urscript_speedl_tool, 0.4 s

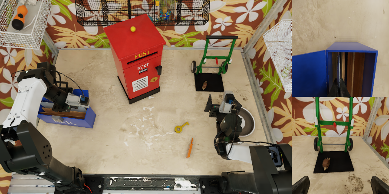R 327 732 363, 16 15 98, 99 -8 -15, 92. L -322 724 320, 25 97 2, -14 6 -99, 3. Camera 855, -1 89 45, 100 2 0

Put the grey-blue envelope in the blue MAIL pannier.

speedl(in_tool([0.000, 0.000, 0.000, 0.00, 0.00, 0.00]), a=5) # right
rq_move(0) # right
speedl(in_tool([-0.009, 0.001, 0.021, 0.00, 0.01, 0.00]), a=5) # left
rq_move(255) # left
